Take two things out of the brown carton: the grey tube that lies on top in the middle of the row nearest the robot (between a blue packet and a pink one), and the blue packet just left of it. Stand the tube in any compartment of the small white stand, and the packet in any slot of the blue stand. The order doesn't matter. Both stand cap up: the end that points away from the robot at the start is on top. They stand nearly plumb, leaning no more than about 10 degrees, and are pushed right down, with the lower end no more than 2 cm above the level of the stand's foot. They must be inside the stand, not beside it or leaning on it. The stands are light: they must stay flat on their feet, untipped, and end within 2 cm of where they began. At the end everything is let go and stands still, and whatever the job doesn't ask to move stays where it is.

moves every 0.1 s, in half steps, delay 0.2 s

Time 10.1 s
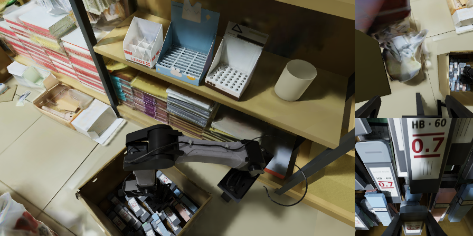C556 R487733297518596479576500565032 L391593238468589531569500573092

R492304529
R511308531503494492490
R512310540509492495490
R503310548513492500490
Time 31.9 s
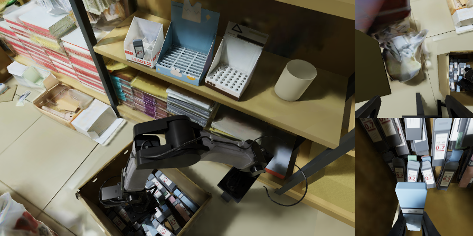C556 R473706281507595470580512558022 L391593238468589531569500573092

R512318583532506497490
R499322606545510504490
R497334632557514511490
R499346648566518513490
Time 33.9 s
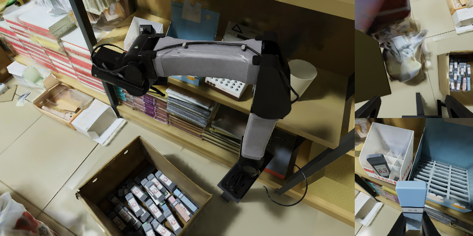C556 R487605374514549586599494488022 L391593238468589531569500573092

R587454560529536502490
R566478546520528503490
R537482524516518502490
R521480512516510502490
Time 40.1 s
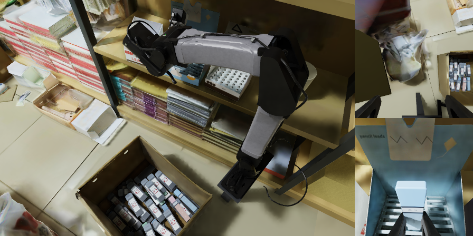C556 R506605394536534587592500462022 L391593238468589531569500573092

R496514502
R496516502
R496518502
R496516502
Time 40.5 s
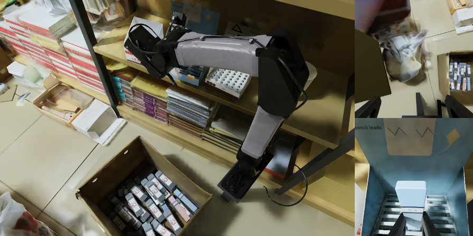C556 R506607394536534587592500462022 L391593238468589531569500573092

R496516502
R500500500
hold
hold
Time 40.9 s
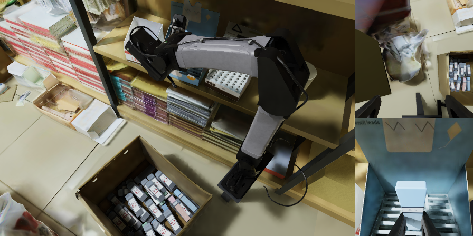C556 R506609394535533587592501462022 L391593238468589531569500573092

hold
R500480500
R500460500
R501460506
R504466511
R509482512
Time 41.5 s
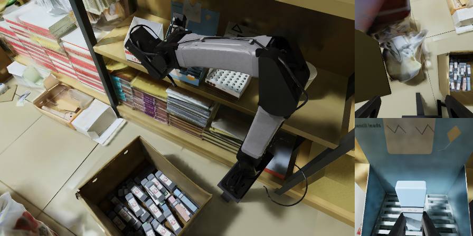C556 R506607394535534587593502462022 L391593238468589531569500573092

R504494511
R498500509
R495502506
R494502505
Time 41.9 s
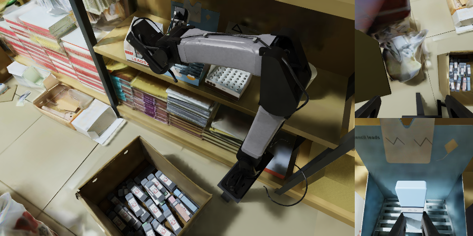C556 R508605396536534587592500462022 L391593238468589531569500573092

R495502504
R496502502
R498502503
R498502503
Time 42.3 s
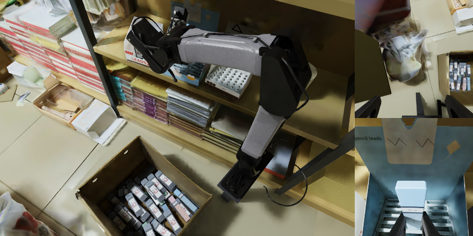C556 R507605396536534587593500462022 L391593238468589531569500573092

R498502503
R497504500
R497504500
hold
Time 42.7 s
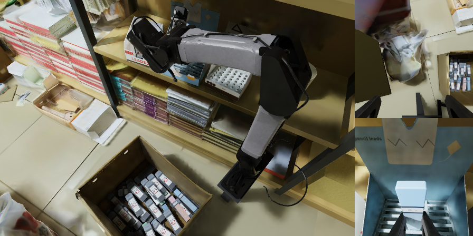C556 R507605396536534587593500462022 L391593238468589531569500573092

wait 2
R499508502
R499514504
R499514504
R499512504
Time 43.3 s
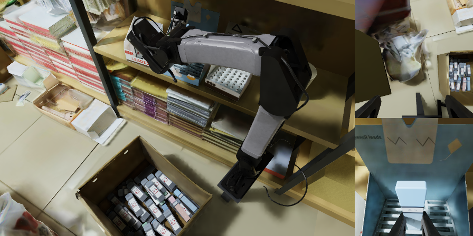C556 R507606396535534587593500462022 L391593238468589531569500573092

R498514503
R499518502
R499520502
R498516503
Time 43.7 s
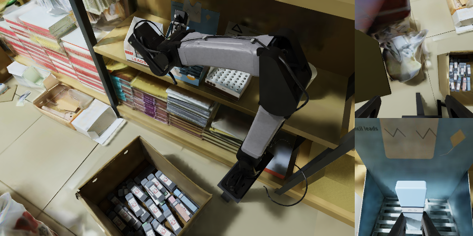C556 R508608397536534587593500462022 L391593238468589531569500573092

R500500500
hold
hold
hold
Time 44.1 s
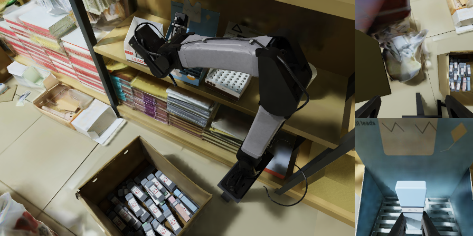C556 R508609397535533587592501462022 L391593238468589531569500573092

R500500500
hold
R502502501
R500504503
R500504503
R502506504
R500506503
R500508503
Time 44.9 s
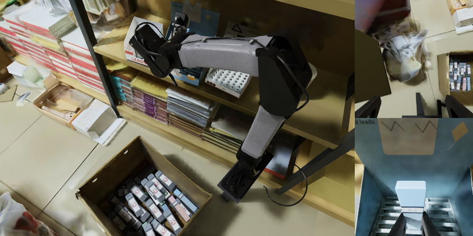C556 R508609397535534587593501462022 L391593238468589531569500573092

R500512503
R500518503
R500522503
R499522502
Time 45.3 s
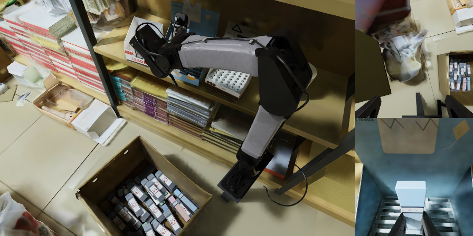C556 R508610397535534587593500462022 L391593238468589531569500573092

R498522503
R498522503
R496524505
R496524505
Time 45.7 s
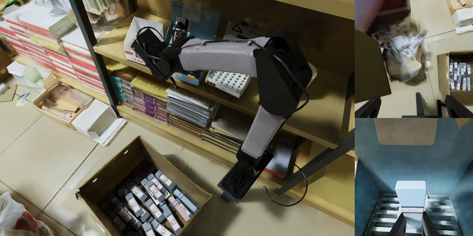C556 R508613397535534587593500462022 L391593238468589531569500573092

R495526504
R495526504
R495528504
R495530504
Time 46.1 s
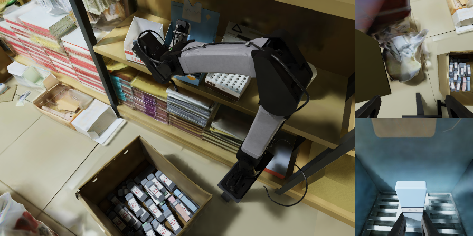C556 R509615397535534587593501462022 L391593238468589531569500573092

R495532504
R494534505
R500500500500500500490
hold
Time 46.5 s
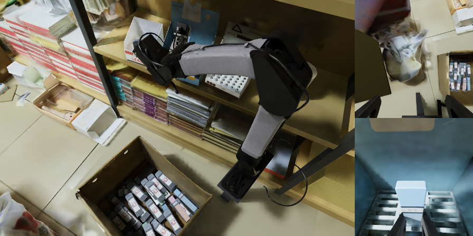C556 R509616397535533588593502462022 L391593238468589531569500573092

hold
hold
R500502500500500500525
R500502500500500500525
R500502500500500500521
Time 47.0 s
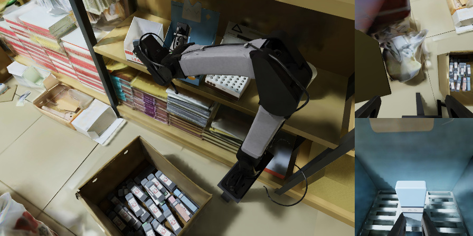C556 R509616397535533588592503462023 L391593238468589531569500573092

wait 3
R487496487499498502500
R474490475500494503500
R449480461499486507500
R426470452501478511500
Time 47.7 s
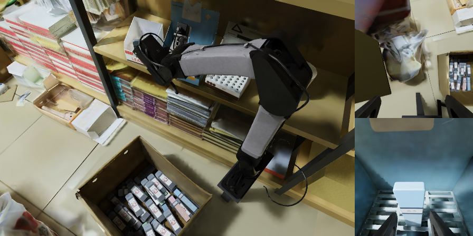C556 R508616396535533588593502462045 L391593238468589531569500573092

R408458446502472520500
R402456444503466522500
R403454445502466524500
R408452449502466524500
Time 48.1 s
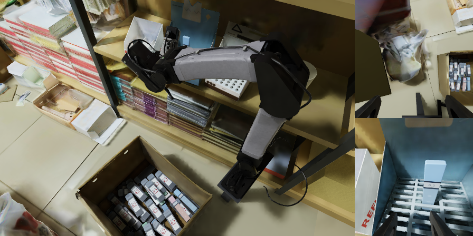C556 R498614389523535591596505474045 L391593238468589531569500573092

R418452459502470524500
R427454464503474522500
R447460477504482518500
R463464489503488515500
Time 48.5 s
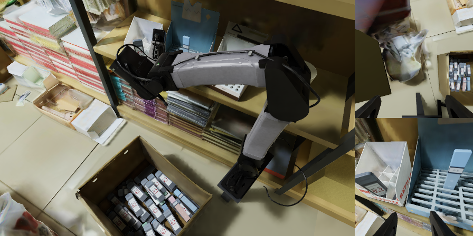C556 R486611381505537593599512490045 L391593238468589531569500573092

R475468496503494512500
R480468497503496512500
R481468498503496512500
R482470496504496511500
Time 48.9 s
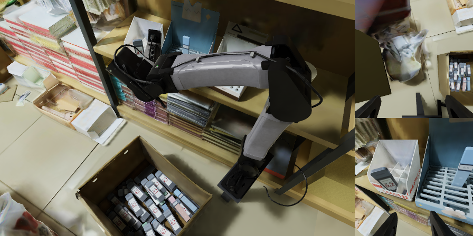C556 R483610379500538593599514494045 L391593238468589531569500573092

R484472498504496511500
R484472498504498511500
R484472498504498511500
R484474498504498511500
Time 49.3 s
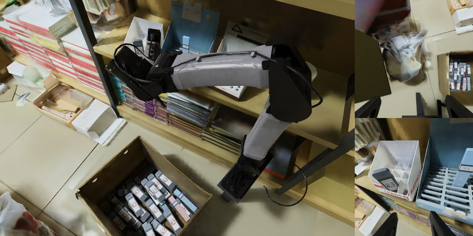C556 R483610379500538593599514495045 L391593238468589531569500573092

R484474498504498511500
R484474498504498511500
R484474498504498511500
R484474498504498511500
R484476498504498511500
R488480499504498508500
R496488499
R498492499
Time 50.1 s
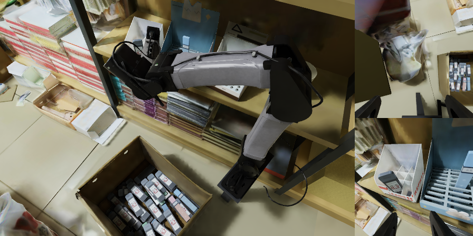C556 R481608379498537593598517496045 L391593238468589531569500573092

R498494499
R500496500
R500496500
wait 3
R484500518503492492464
R469502537507484485464
